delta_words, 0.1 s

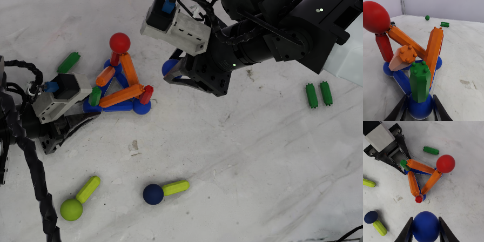R 156 583 326, -47 88 11, 24 0 97, 33. L 42 704 302, 86 24 44, 46 -1 -89, 33. Camera 728, 25 89 37, 96 -27 0

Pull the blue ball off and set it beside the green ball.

R left 1 away 1 tipaway 0 close 33 L left 3 down 1 away 3 ccw 2 tipleft 1 close 33
